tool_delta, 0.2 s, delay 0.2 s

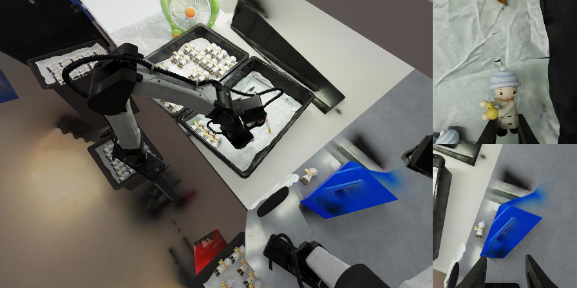R 424 401 154, 24 89 40, 85 1 -53, 43. L 91 650 319, 32 95 1, 53 -17 -83, 23. Camera 715, 0 90 43, 100 0 0

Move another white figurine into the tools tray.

R500500500500500500499 L516400406495495500477
